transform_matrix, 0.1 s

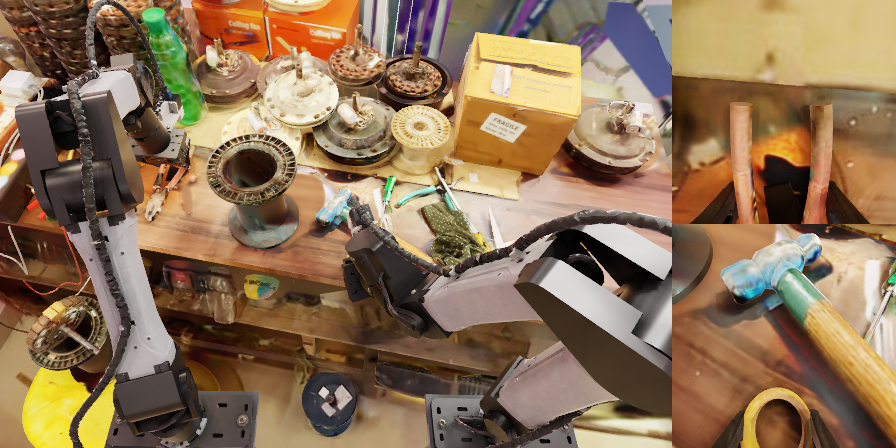R 265 -29 15, 69 26 -68, 36 -93 0, 40. L 483 351 14, 22 -2 -97, -11 -99 0, 55. Camera -102 11 686, 55 0 -84, 1 -100 1
right matrix: 0.630 0.359 0.688 0.265 0.243 -0.933 0.265 -0.029 0.738 0.000 -0.675 0.015; gripper: 0.040
left matrix: 0.968 -0.111 0.224 0.483 -0.108 -0.994 -0.024 0.351 0.225 -0.001 -0.974 0.014; gripper: 0.055

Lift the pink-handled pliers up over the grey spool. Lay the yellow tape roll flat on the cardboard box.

right matrix: 0.627 0.346 0.698 0.259 0.228 -0.938 0.260 -0.039 0.745 -0.004 -0.667 0.053; gripper: 0.000
left matrix: 0.971 -0.090 0.219 0.474 -0.090 -0.996 -0.012 0.348 0.220 -0.008 -0.976 0.053; gripper: 0.014
